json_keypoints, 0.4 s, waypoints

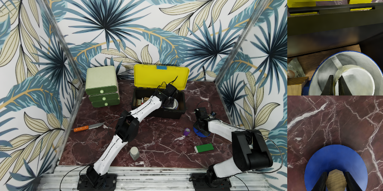R 298 -338 31, 32 -36 -88, -72 -70 2, 30. L 465 -115 86, 46 -30 -84, -31 -94 17, 7. Camera -102 68 904, 61 -2 -79, -1 -100 1
{"right": {"points": [259.0, -295.3, 136.3, 315.5, -320.7, 30.6, 279.6, -355.5, 31.5]}, "left": {"points": [410.5, -78.5, 186.7, 461.0, -127.4, 88.5, 469.4, -101.8, 83.9]}}

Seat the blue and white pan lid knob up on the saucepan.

{"right": {"points": [263.2, -294.5, 163.1, 312.0, -330.5, 59.1, 297.6, -344.4, 59.0]}, "left": {"points": [409.7, -77.6, 186.6, 460.6, -121.9, 86.9, 466.6, -103.1, 83.6]}}
